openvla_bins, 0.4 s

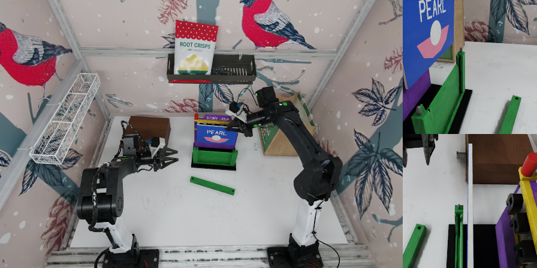R 110 -24 850, -84 26 48, 9 -80 59, 4. L -111 91 874, 98 -5 18, 16 75 -64, 34. Camera 919, 2 -63 -78

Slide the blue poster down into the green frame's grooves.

129 127 128 128 129 128 0 128 128 128 127 128 128 96
